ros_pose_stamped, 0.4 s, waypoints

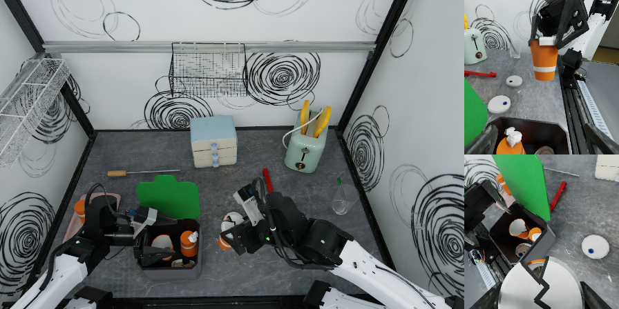R 158 -71 238, 38 67 -64, 62 -69 -36, 74. L 157 102 203, 3 -98 -18, -99 -5 12, 89. Camera -132 -48 895, 63 -2 -77, -2 -100 1
right_pose: {position: {x: 0.1583, y: -0.0712, z: 0.2385}, orientation: {x: -0.868, y: -0.256, z: -0.305, w: 0.297}}
right_gripper: {position: 0.0738}
left_pose: {position: {x: 0.1574, y: 0.1024, z: 0.2027}, orientation: {x: 0.583, y: -0.499, z: 0.431, w: 0.474}}
left_gripper: {position: 0.0886}

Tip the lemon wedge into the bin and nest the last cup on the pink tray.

right_pose: {position: {x: 0.1628, y: -0.0835, z: 0.2996}, orientation: {x: -0.861, y: -0.082, z: -0.301, w: 0.400}}
right_gripper: {position: 0.0595}
left_pose: {position: {x: 0.1666, y: 0.0683, z: 0.2403}, orientation: {x: 0.526, y: -0.466, z: 0.516, w: 0.490}}
left_gripper: {position: 0.0893}
